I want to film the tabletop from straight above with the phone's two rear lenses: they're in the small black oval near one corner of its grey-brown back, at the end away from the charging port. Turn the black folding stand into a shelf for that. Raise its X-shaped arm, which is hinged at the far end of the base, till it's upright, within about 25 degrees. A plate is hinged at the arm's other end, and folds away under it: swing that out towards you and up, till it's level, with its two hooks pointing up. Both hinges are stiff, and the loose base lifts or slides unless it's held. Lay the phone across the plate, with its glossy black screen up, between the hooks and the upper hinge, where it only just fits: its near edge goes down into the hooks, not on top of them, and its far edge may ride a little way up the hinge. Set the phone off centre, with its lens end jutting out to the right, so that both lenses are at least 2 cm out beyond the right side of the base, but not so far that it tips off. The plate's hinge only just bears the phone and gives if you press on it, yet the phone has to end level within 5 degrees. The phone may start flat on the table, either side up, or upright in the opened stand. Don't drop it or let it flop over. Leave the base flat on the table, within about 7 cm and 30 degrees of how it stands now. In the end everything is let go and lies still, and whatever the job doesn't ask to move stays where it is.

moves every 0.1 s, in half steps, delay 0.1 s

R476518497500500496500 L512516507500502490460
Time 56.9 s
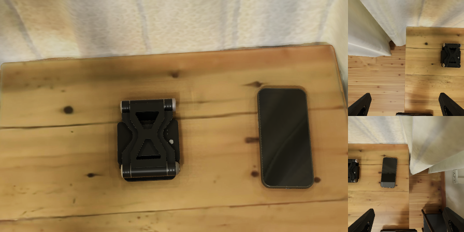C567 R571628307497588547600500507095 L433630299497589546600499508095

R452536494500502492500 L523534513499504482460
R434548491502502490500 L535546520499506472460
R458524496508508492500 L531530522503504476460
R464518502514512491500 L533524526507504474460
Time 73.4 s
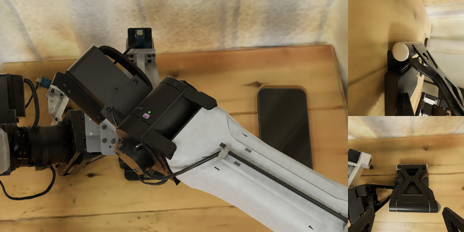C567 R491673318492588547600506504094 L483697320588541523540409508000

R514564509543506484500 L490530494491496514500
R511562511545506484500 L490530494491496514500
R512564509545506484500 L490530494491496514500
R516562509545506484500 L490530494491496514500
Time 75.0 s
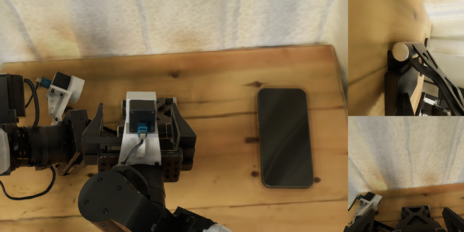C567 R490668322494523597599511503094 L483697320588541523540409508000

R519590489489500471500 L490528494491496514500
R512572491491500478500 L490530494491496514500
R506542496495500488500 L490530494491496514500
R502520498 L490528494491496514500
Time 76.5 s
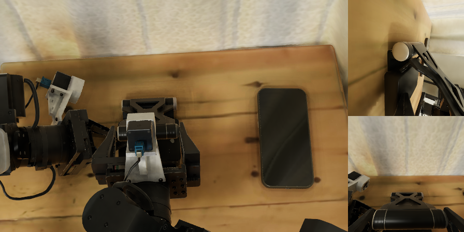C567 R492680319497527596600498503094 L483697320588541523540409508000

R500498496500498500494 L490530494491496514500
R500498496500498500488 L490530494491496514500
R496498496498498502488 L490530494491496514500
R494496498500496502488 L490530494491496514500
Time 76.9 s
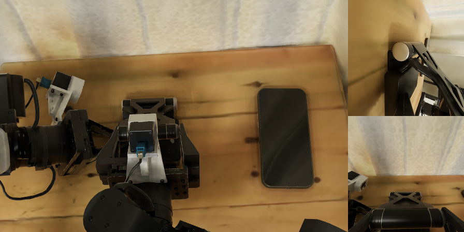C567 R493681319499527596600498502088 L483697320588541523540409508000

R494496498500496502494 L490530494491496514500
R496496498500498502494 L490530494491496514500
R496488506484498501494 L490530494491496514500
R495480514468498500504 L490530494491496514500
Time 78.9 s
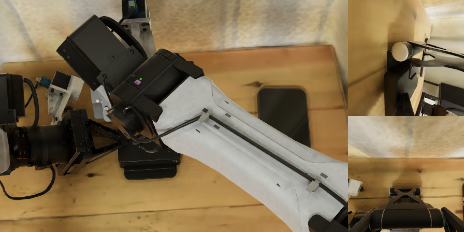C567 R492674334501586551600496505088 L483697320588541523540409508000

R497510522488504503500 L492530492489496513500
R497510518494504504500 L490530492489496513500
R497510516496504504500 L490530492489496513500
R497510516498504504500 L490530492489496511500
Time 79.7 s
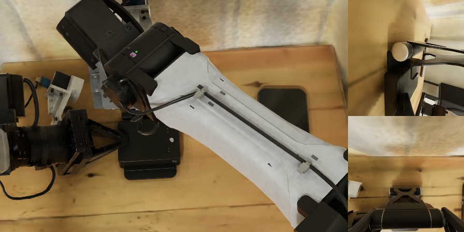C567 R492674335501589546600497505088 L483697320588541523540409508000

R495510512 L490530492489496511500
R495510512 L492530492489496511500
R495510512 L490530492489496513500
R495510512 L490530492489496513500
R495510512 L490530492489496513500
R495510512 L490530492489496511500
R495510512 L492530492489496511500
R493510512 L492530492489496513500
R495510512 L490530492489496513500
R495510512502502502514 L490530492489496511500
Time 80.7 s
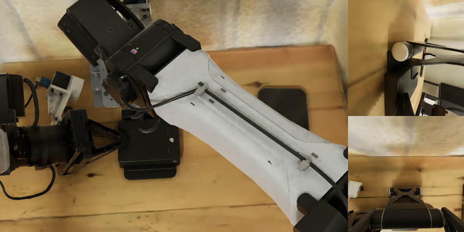C567 R492674335501589545600497505088 L483697320588541523540409508000

R495510512502502502507 L490530492489496511500
R496508510502502502506 L490530492489496513500
L492530492489496513500
R504486496 L490530492489496513500
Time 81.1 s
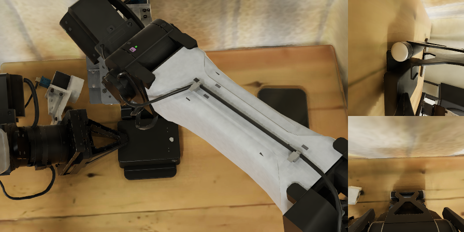C567 R491677337499589545600500503094 L483697320588541523540409508000

R506486496 L490530492489496513500
R507466474512496497500 L490530492489496513500
R510446454522494497500 L492530492489496513500
R515454437534494498500 L492530492489496513500
R521462439546494498500 L490530492489496511500
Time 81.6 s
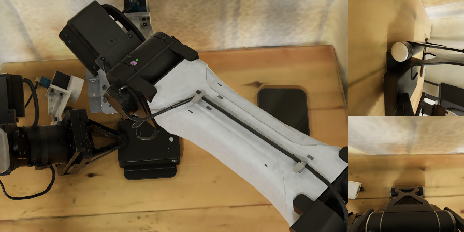C567 R491676332499588548600499505094 L483697320588541523540409508000

R524488451552496501494 L490530492489496511500
R526508465556500501494 L490530492489496513500
R525520483558504503488 L492530492489496513500
R520520493562504505488 L492530492489496513500
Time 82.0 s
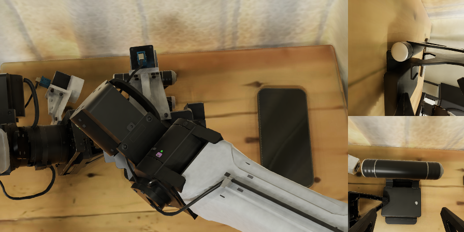C567 R495680320497577563599496510087 L483697320588541523540409508000

R515516517562506507488 L490530492489496513500
R510508533558508509488 L490530492489496513500
R504496544552510511488 L490530492489496513500
R502500540544510508488 L490530492489496513500
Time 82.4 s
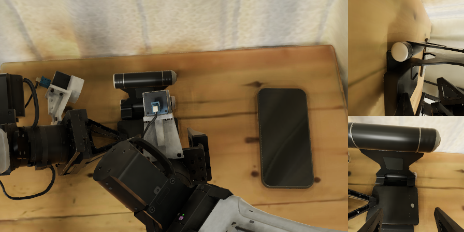C567 R498687319495560580600496509069 L483697320588541523540409508000

R509508530534508504488 L490528492489496513500
R511508523528508503488 L490530492489496513500
R513504519522506501488 L492530492489496513500
R513506517520506501488 L492528492489496513500
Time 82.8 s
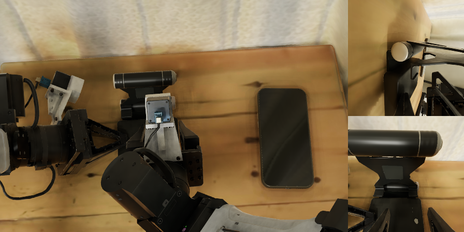C567 R497690323494548588600499507051 L483697320588541523540409508000

R515508513516506499491 L490530492489496513500
R517514511514508497500 L490530492489496513500
R520514509512508495500 L490528492489496513500
R522510507510508495500 L490530492489496513500
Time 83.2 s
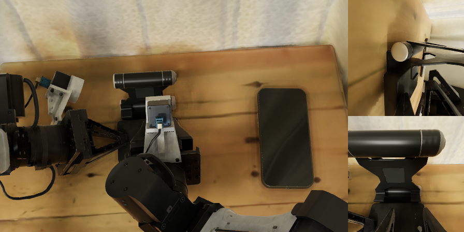C567 R496691325493541591600502506040 L483697320588541523540409508000

R522508503506506494500 L490530492489496513500
R520504501504506494500 L492530492489496513500
R522506501502506492500 L490530492489496513500
R522510499500506492500 L490528492489496513500
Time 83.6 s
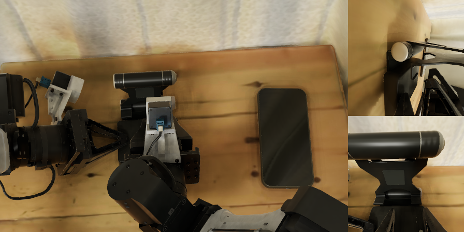C567 R496691326493538592600503506040 L483697320588541523540409508000

R522512499500506490500 L490528492489496513500
R520512499500504492500 L490530492489496513500
R514508499500504494500 L492530492489496513500
R508504500 L490530492489496513500
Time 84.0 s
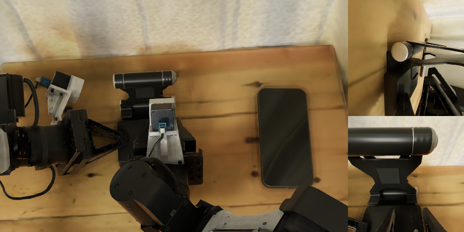C567 R498692326496538592600500504040 L483697320588541523540409508000

L490528492489496513500
L492530492489496513500
L490528492489496513500
L490528492489496513500
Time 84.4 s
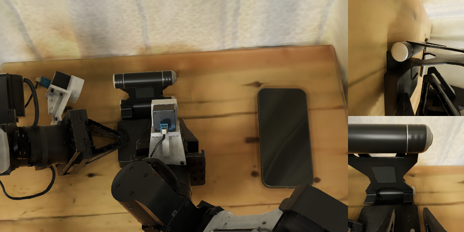C567 R499692326497538593600499503040 L483697320588541523540409508000

R497504512 L490530492489496513500
R499508522498498502500 L490530492489496513500
R497510530 L490530492489496513500
R489504529500496506500 L490528492489496513500
R481498525500494508500 L490530492489496513500
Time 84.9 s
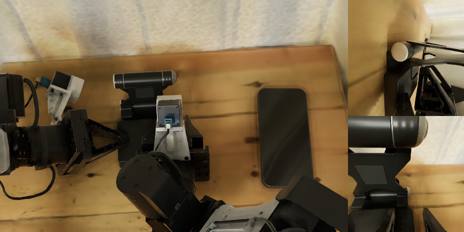C567 R502695328500539592600497501040 L483697320588541523540409508000

R479496521500494510500 L492530492489496511500
R481496521500494508500 L490530492489496513500
R481498521502494506500 L490530492489496513500
R483500519502494506500 L490528492489496513500
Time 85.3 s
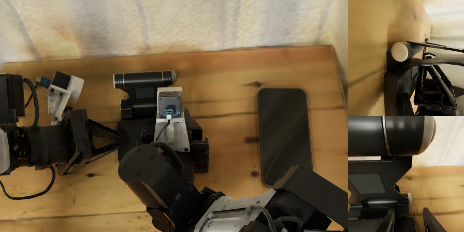C567 R501696331499539592600499501040 L483697320588541523540409508000

R483498513502494506500 L490530492489496513500
R482492509502494506500 L490530492489496513500
R482492505500494506500 L490530492489496513500
R482492505500494504500 L490530492489496513500
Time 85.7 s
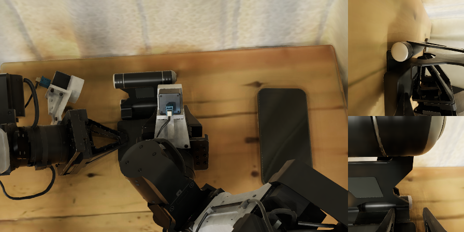C567 R501696333499539592600499502040 L483697320588541523540409508000

R484492505500496504500 L490530492489496513500
R484492505500496504500 L490528492489496513500
R488496503 L490530492489496513500
R494500500 L490530492489496513500
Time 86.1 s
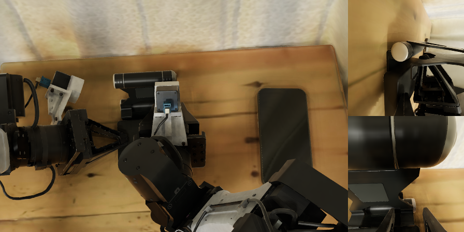C567 R499695334497538592600501503040 L483697320588541523540409508000

R498502498 L490530492489496513500
L492530492489496513500
L490530492489496511500
L490528492489496513500
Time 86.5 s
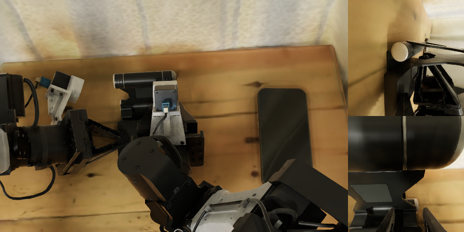C567 R499696334496539592600501504040 L483697320588541523540409508000

L490530492489496513500
L492530492489496513500
L492530492489496513500
R500498500500500500494 L490530492489496513500
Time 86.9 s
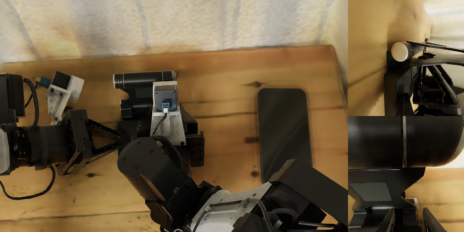C567 R499696333496539592600501504040 L483697320588541523540409508000

R500498500500500500494 L490528492489496513500
R500498500502500500488 L490528492489496513500
R500498500502500502488 L490530492489496513500
R500498500502500502488 L490530492489496513500
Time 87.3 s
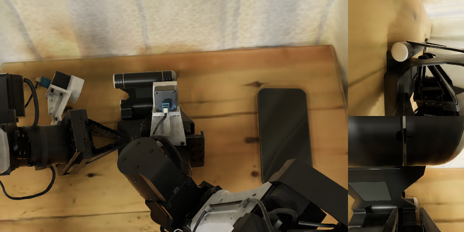C567 R499696333496539592600500504028 L483697320588541523540409508000

R500498500502500502488 L492530492489496513500
R500498500502500502488 L492528492489496513500
R500498500502500502490 L490528492489496513500
R500498500502500502494 L490530492489496513500
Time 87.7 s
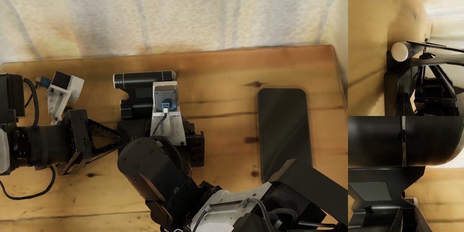C567 R499696333496539592600500504017 L483697320588541523540409508000

R500498500502500502494 L490530492489496513500
R501494482486500501494 L492530492489496513500
R500492464472498501504 L492530492489496513500
R502486450458498500500 L490530492489496513500
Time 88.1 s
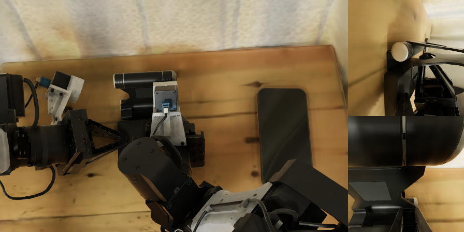C567 R499696333496541591600500504017 L483697320588541523540409508000

R505482442450500498500 L490530492489496513500
R505474438448500497500 L490530494491496514500
R505466436448500497500 L488530493491496514500
R505458436448500495500 L488530493491496514500
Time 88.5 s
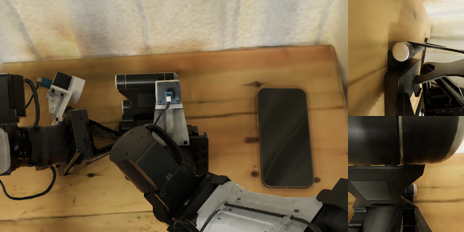C567 R500695326496561579600501504017 L483697320588541523540409508000

R505450438448498495500 L488530493491496514500
R505440440448498495500 L488530493491496514500
R505434442448498497500 L488530495491496514500
R507426448450496498500 L490530496491496514500
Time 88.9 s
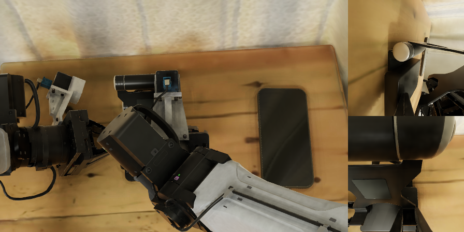C567 R500690319498581559600500502017 L483697320589541522540409508000

R506418452450496500500 L490530496491496514500
R506412460452496500500 L488530495491496514500
R506410468452496500500 L488530495491496514500
R505414478452498500500 L488530495491496514500
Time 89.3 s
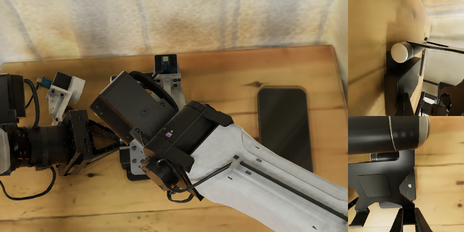C567 R500681314499593536600500503017 L483697320589541523540409508000

R503420484452496500500 L490530496491496514500
R503436488468496500500 L490530494491496514500
R501450488484496503500 L490530494491496514500
R501462488494496504500 L490530494491496514500
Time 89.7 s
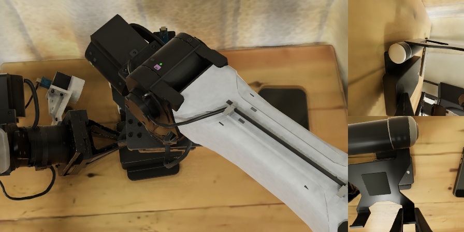C567 R500675314501599517600499503017 L483697320588541523540409508000

R500466490 L490530494491496514500
R500466492 L490530494491496514500
R500468492 L490530494491496514500
R500472494 L490530494491496514500
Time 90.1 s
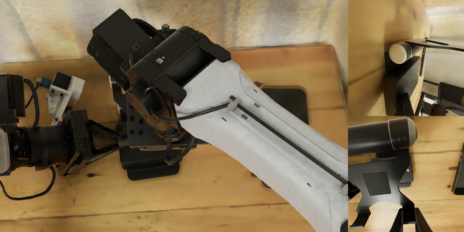C567 R501674313500599515600499502017 L483697320589541523540409508000

R500478494 L490530494491496514500
R498484494 L490530494491496514500
R500488496 L490530494491496514500
R500490496 L490530494491496514500
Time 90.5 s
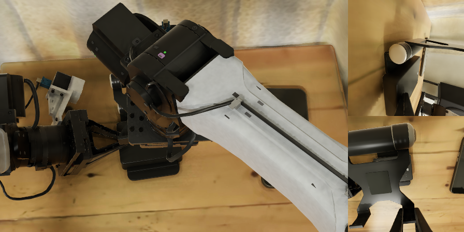C567 R501672313500599515600499503017 L483697320589541523540409508000

R500492496 L490530494491496514500
R500492496 L490530494491496514500
R500494496 L490530494491496514500
R500494496 L490530494491496514500
R500494496 L490530494491496514500
R500494496 L490530494491496514500
R500496496 L488530493491496514500
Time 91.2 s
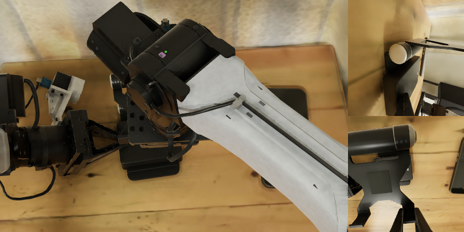C567 R501671313500599515600500504017 L483697320589541523540409508000

R500498496 L488530495491496514500
L488530495491496514500
L490532496489494515500
L490532496489494515500
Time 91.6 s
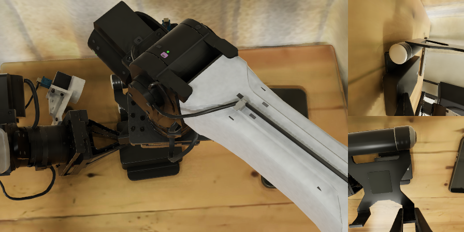C567 R501671313499599516600500504017 L483697320589540522540408507000

R498504500 L488532495489494515500
R498504500 L488532493489494515500
R498506500 L488532493489494515500
R498506500 L488532495489494515500
R498504500500500500528 L488532495489494515500
R498504500500500500528 L488532493489494515500
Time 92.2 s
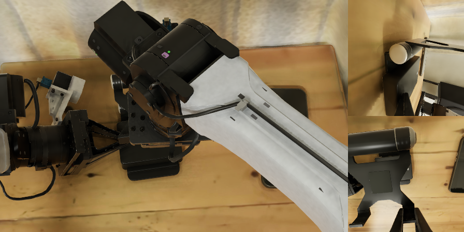C567 R501670313498599516600502504026 L483697320588541522540409508000

R502510500500502496518 L488528495489494513500
R510524506496504492500 L490530496489496513500
R510530508496504490500 L490530496489496513500
R510530508496504490500 L488528495491496514500
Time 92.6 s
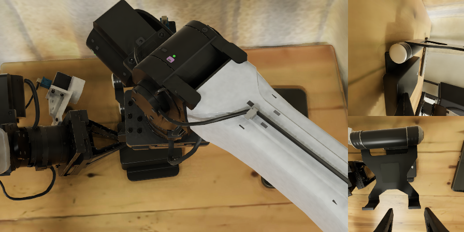C567 R499667312495598517600505505044 L483697320588541522540409508000

R510502502496504492500 L488498495491496514500
R510468496498502494500 L486468497491496514500
R532456508496502494540 L463452488491490512500
R555460521492504494540 L441438483496484506500
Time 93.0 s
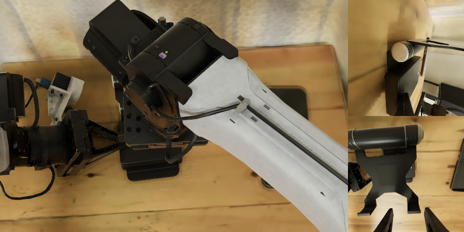C567 R499667312497599516600502505053 L482697319587545522543411512000

R581480526487504489532 L429426480500482498500
R567494517485502489512 L449428487506488492500
R561498513483498489506 L463418480513490487500
R559496513482494493500 L465410470515490485500
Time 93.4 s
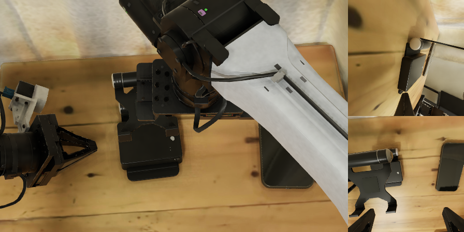C567 R509663318501599514600499500094 L471694316581551528546414523000

R567492521482496493500 L460398462517486483500
R557492515484496495500 L469404478519490483500
R555492513488496497500 L473404477521492481500
R558494511490494500500 L474402469519490479500
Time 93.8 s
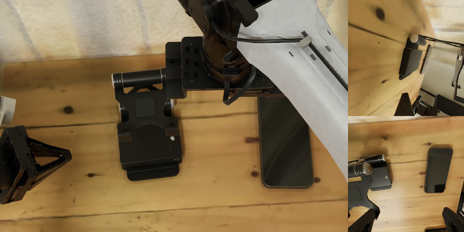C567 R519661324503599510600497499094 L463687310578551536544414526000

R565492519492496502500 L462392462521486477500
R553490517494498504500 L475400473521490479500
R553498521496496504500 L499420486521498481540
R555510523494496504500 L514436499519502483540
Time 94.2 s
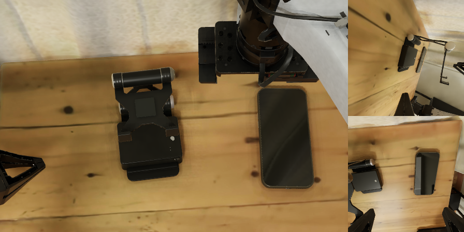C567 R528660328503600509600497498094 L455681305576549543540413529006

R559514525494496504500 L516440505521502483540
R559540525486498501500 L514440509523502485540
R547560520480496501500 L514440509523502485540
R533570518476496501500 L511446511521502487531
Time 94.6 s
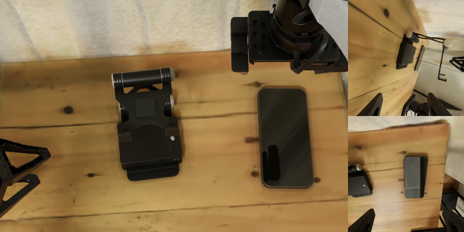C567 R538663332503600505600497497094 L456680304577548543539412528072

R523578513474496503500 L510458508515502487514
R519576511476498505500 L506472508511502489506
R514568509478498507500 L504480508506500492500
R508546504484498507500 L500486508504500496500
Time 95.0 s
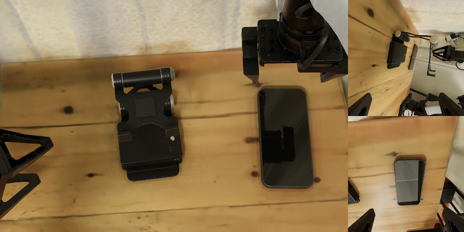C567 R543677335505600492600495498094 L458675305579541545534409523093

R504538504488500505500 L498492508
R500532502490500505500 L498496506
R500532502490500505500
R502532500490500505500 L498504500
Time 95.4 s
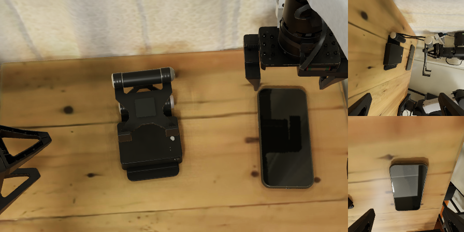C567 R544684335504599485600496498094 L458673306580539546533408520093

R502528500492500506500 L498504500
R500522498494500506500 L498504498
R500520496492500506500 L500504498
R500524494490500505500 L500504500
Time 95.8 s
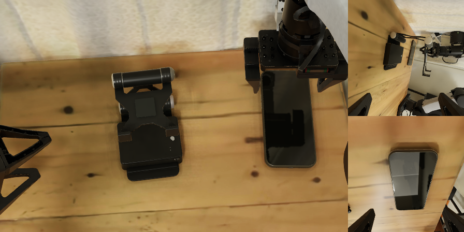C567 R545687336503599484600496498094 L458673306580539546533408521093

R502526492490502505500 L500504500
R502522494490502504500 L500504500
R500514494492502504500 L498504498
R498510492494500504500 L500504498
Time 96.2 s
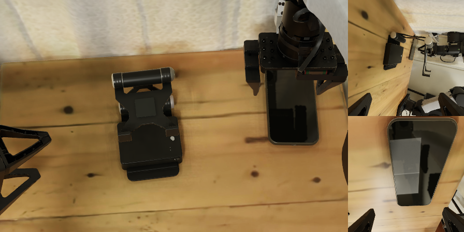C567 R545691336503598481600497498094 L458673306580539546533408521093

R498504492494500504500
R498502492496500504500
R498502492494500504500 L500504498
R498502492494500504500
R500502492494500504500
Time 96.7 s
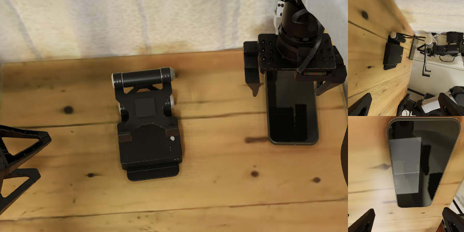C567 R545691337502598481600497498094 L458673306580539546533408521093

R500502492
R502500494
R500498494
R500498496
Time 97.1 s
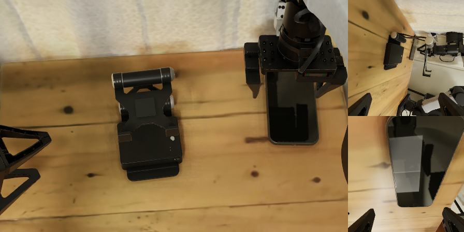C567 R545692336501598479600499498094 L457673306580539546533408522093

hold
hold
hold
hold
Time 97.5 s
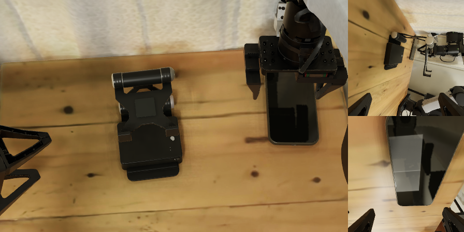C567 R545691335501598478600499498094 L457673306580540546533408522093

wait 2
R508504492
R515510485
R523516477
R525510479506502500500
R516506493514502501500
R506506502516500501500
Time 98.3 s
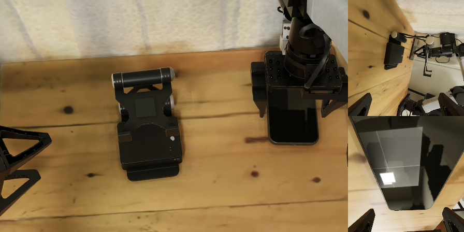C567 R549697330501596471600498497094 L458673305580540546533408522093

R498510510516498501500
R496514510514498501500
R494512508514498501500
R494508506512498501500
